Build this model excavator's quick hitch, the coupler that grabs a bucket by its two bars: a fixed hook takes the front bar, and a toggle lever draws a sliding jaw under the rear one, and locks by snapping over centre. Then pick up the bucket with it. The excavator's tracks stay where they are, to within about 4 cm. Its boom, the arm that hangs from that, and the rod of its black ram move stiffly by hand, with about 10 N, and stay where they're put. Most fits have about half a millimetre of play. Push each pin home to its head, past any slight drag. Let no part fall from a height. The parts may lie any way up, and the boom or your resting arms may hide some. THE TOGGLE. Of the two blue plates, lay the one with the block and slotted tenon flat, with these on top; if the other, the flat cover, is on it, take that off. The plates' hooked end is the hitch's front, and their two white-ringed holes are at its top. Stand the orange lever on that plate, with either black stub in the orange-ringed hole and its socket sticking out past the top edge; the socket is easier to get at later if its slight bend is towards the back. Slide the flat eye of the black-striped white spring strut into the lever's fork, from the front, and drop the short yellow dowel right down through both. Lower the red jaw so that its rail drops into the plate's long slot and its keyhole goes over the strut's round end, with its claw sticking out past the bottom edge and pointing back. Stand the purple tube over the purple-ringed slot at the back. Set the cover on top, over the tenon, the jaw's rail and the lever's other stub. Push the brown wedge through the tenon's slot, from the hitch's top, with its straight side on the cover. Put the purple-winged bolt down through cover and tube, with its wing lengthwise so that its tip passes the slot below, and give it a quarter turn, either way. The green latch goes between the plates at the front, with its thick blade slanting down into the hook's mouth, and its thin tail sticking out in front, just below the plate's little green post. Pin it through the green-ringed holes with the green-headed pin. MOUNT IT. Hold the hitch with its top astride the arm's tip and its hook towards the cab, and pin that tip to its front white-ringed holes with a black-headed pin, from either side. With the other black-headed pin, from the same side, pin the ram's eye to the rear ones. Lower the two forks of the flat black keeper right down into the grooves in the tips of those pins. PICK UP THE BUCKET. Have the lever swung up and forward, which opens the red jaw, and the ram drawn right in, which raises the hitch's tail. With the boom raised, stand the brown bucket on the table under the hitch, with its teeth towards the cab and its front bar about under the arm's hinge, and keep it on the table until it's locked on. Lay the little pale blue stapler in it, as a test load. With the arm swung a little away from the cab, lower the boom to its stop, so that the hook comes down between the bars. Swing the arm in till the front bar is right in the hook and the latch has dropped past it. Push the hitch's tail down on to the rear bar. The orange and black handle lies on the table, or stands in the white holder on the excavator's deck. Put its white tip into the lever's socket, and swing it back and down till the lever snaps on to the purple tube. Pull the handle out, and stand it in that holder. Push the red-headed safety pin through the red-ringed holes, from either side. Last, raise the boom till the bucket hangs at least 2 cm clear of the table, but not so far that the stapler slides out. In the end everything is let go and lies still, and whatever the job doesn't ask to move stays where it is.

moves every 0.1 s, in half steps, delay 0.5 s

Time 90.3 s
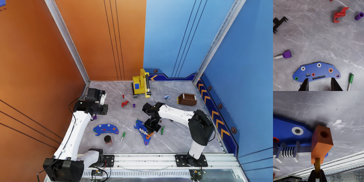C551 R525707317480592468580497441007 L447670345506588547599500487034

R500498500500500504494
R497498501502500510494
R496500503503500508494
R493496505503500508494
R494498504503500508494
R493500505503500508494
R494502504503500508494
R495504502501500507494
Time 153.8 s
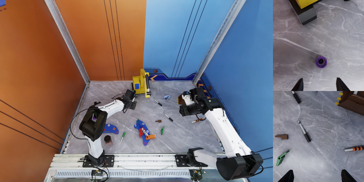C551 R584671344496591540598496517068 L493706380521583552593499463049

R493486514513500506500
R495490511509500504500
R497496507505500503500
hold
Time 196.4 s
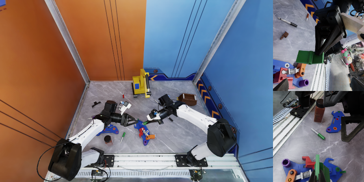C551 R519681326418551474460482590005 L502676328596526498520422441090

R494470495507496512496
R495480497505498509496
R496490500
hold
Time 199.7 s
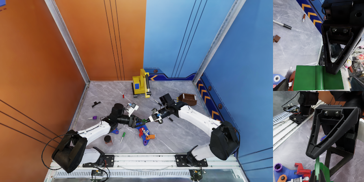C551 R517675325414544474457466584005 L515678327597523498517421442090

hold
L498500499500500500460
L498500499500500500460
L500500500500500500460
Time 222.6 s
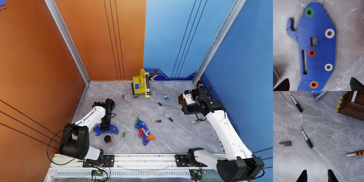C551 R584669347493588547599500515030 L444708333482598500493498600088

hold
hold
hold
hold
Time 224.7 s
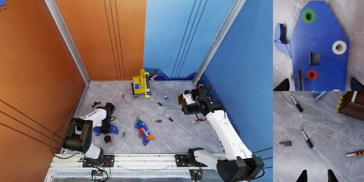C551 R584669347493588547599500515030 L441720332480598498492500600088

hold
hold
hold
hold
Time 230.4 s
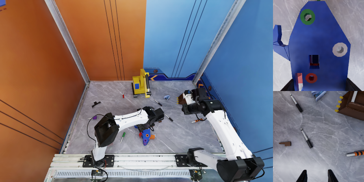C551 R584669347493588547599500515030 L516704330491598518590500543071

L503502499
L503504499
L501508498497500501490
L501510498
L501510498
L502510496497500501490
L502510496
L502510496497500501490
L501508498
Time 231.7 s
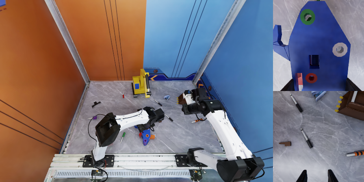C551 R584669347493588547599500515030 L516706330490598518590502543071

L501504498
L501504498
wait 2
L504506502499500497490
L509508504503500495490
L505512503
L498516499
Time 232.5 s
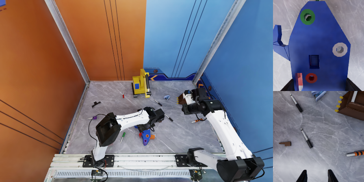C551 R584669347493588547599500515030 L516706330489598517590502543071

L496514498
L500506500
hold
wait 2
L498500499
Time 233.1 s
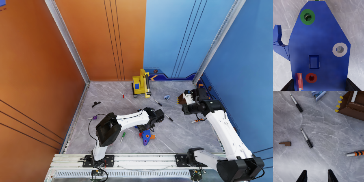C551 R584669347493588547599500515030 L517708330490598518590501543071

L497502501500498500490
L497500501
L497500501
L496502500499500502490
L496506500
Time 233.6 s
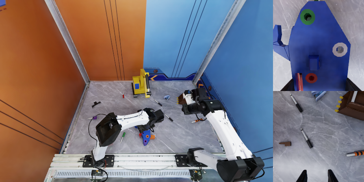C551 R584669347493588547599500515030 L517709330491598518590501543071

L496506500
L496508500498498504490
L496508500
L496508500
L496508500
L496508500
L496508500
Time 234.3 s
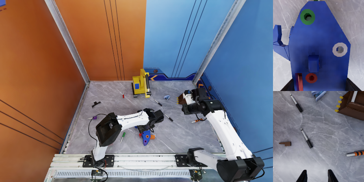C551 R584669347493588547599500515030 L517710330491598518590501543071

L496506498
L496504498
hold
hold
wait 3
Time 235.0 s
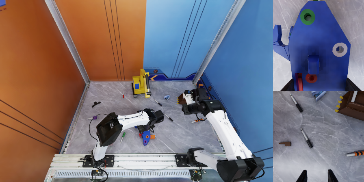C551 R584669347493588547599500515030 L517711329490598517590501543071

hold
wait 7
L505502503501502498490
L511504505503502495490
L507508503503502495490
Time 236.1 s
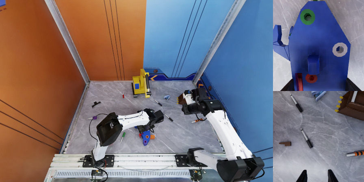C551 R584669347493588547599500515030 L516711329490598517590502543071

L504510502
L504510502
L504506502
L504506500
L504506500
L504506502
L504506502
L504506502
L503506499
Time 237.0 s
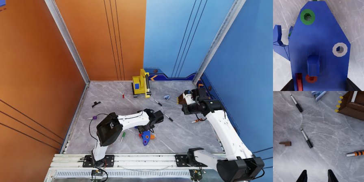C551 R584669347493588547599500515030 L516711329490598517590502543071

L500506500
L500506500
L500506500
L501506498
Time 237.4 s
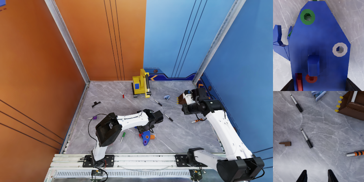C551 R584669347493588547599500515030 L516711329491598518590500543071

L501506498
L500506500499502502526
L500506500499500502526
L500506500499500502523
hold
L504496502
L504494502
L495484496499500502500
L490476489497500505500
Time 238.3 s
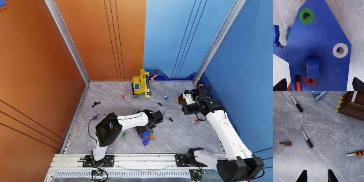C551 R584669347493588547599500515030 L516712329492598518590499543095

L509446495501512498494
L533418505505526489494
L551416518514552480480
L552422525518572476483
L548430530526584475474
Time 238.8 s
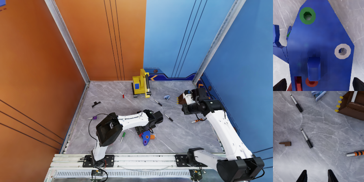C551 R584669347493588547599500515030 L516713329490598517590501543095

L546436533532592475482
L548440534538594476474
L552438539543594476483
L561446540543594474476
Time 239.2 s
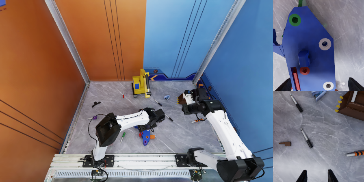C551 R584669347493588547599500515030 L520706330496598520595498531078

L569452542544594472484
L573472542543596470491
L576482541542596469500
L573494542545596466500
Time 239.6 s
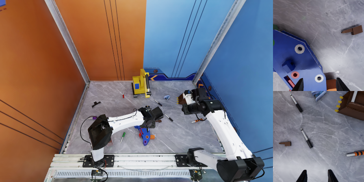C551 R584669347493588547599500515030 L524700333514595528599489488044

L575500543546596464500
L563516539547590467500
L552522536548586470500
L540510528543572470500
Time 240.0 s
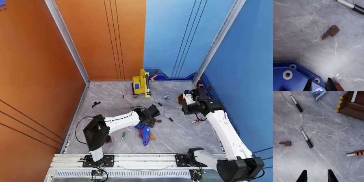C551 R584669347493588547599500515030 L529701337534590528583486446024

L534498527541560471500
L530486521533542474500
L525482517524530478500
L523478513518518482500
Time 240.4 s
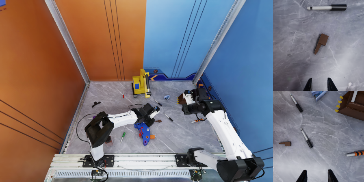C551 R584669347493588547599500515030 L534708342553582521553488416024

L522474510515512483500
L520474510511508486500
L518476509510506485500
L517474510509506486500
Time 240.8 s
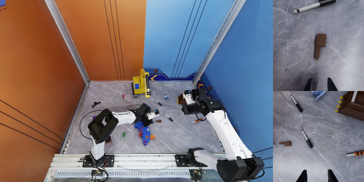C551 R584669347493588547599500515030 L534714345562577516529496405024

L517474510509506486500
L515476510508504488500
L512480508507502490500
L506486505503502493500
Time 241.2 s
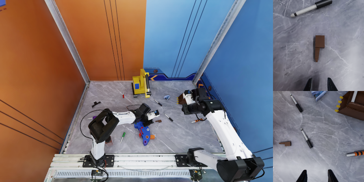C551 R584669347493588547599500515030 L535715345564575515525498403024

L503492504
L499494502
hold
hold
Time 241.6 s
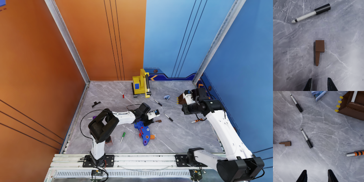C551 R584669347493588547599500515030 L536713346567572516523499403024

hold
L509502504503498499500
L518508509
L530522512
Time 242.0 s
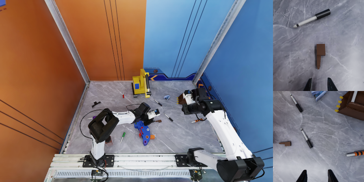C551 R584669347493588547599500515030 L537712346569570516523500403024

L538540514
L541542515
L543530516
L537516516503496499500
L532514516500496500500
L524508514
L519506511
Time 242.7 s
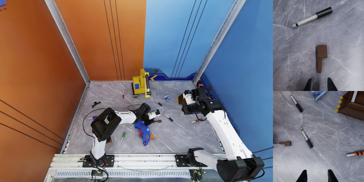C551 R584669347493588547599500515030 L539716347569570515522500402024

L514504507
L514502507
L514502507
L514502509
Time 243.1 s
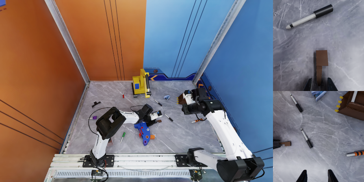C551 R584669347493588547599500515030 L543720348569571515521500402024

L510504507
L503504504
hold
hold
hold
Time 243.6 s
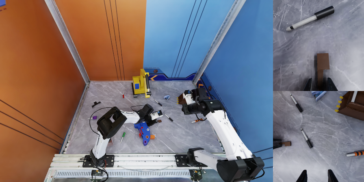C551 R584669347493588547599500515030 L544720348570570515521500402024

hold
L500500500500500500477
L500500500500500500477
L500500500502500501492
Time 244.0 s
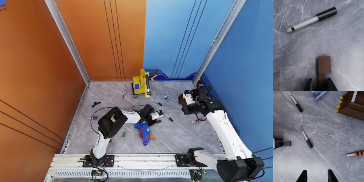C551 R584669347493588547599500515030 L545720349569571516523500403024

L500500500500500500494
L500500500500500500494
L500500500500502500494
R492498507504490500500 L494492490496502503494
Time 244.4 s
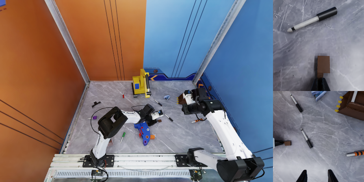C551 R584669347493588547599500515030 L545720349569571516523500403008

R483494512508480502500 L488484483490502506494
R466490524514464502500 L482452458482508505494
R453486533520450505500 L476422435475514501494
R437482543529434505500 L467392407469520496494
R428480548534422503500 L463372393464522492494
R421476549541416502500 L452376379460522492494
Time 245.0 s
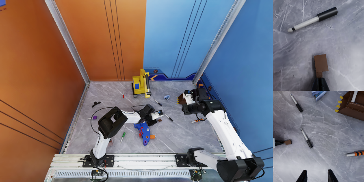C551 R583669347492588547599500516030 L545720349569571516523500403007

R418472545547412500500 L442388368456524494494
R417470538551412500505 L432402370453522495494
R416468531554412499505 L424410372451520496494
R411468519555412497500 L413418403451510496494
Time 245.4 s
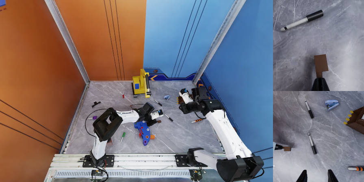C551 R579667350483585550594500533030 L542714344567573508520493402007

R403468509555412496500 L406422428451500496494
R390470489555410496500 L397426479452486495494
R385474476555410496500 L393426511453476491494
R383476462555410497500 L393424533456470485494
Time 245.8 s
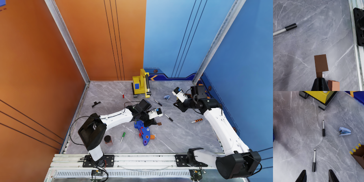C551 R568664356459573554571488569033 L537690328573568490509477403007

R382476454556412498500 L399414540462466482494
R385476443557414501500 L412416531469470481494
R387476435558414504500 L424422519476476480494
R396478430555420506500 L448440502482486482494
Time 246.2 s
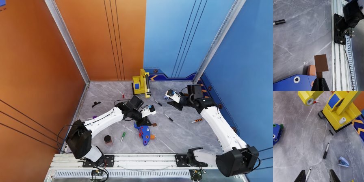C551 R554660357439562550538467587034 L524678323576562482511460409007

R406482428551424509500 L464454492486492487494
R423486434542436509500 L482466482490498489494
R438490439535446510500 L491472478494500490494
R457496455522462509500 L495474478494502490494
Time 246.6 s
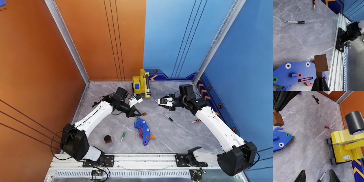C551 R537657350422553534498444583034 L508668335583556492528447420007

R470500466514472507500 L495476478495502493494
R483502481506482505500 L497480479495502493494
R489504486503488504500 L496480480495502493494
R492506489501492503500 L497482483496502494494
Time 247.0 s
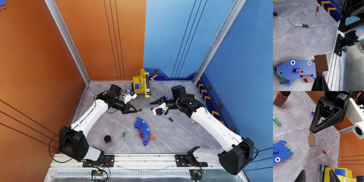C551 R523654340412545516473427562035 L503664338585553496532443424007

R494504490498492504500 L497488488496502494494
R494506490498492504500 L499496493
R494506490498494504500
R495506491
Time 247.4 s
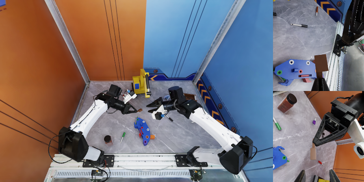C551 R519653337410542509468421553035 L503663337585552495531442425007

R496504494
R499498497 L500504500
hold
L500504500
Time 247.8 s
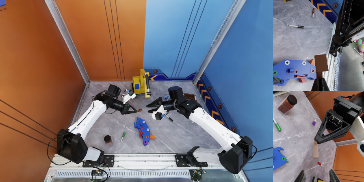C551 R519653336409542508468421552035 L503660336587549494529440426007

hold
hold
hold
hold
